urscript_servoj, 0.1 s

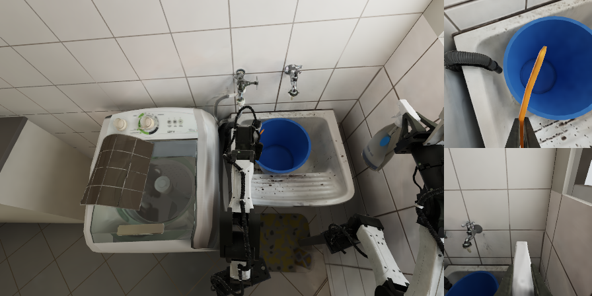R joints -34 38 65 -27 -14 0, 221 -328 729, 94 -34 0, -34 -94 0, 18. L joints -23 107 82 -27 13 15, 439 4 421, 47 -44 -76, -67 -74 1, 4. Camera 68 187 1217, 45 -6 -89, -32 -94 -10
servoj([-0.5960, 0.6618, 1.1343, -0.4773, -0.2430, 0.0055]) # right
rq_move(207) # right
servoj([-0.3970, 1.8657, 1.4368, -0.4731, 0.2279, 0.2589]) # left
rq_move(243) # left

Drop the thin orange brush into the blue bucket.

rq_move(253) # right
servoj([-0.4767, 1.9917, 1.3986, -0.2154, 0.1369, 0.1606]) # left
rq_move(255) # left
